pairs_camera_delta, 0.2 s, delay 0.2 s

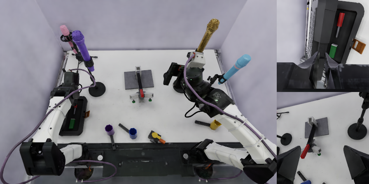R 165 -71 755, -17 -59 79, 95 11 28, 92. L -368 56 876, -47 5 88, 88 7 46, 14. Camera 948, -1 -51 -86

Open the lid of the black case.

R: position x=+0 y=+0 z=+0 | L: position x=-6 y=-15 z=+8 rotation rx=+3.3 ry=-1.3 rz=+16.8 grip=+1
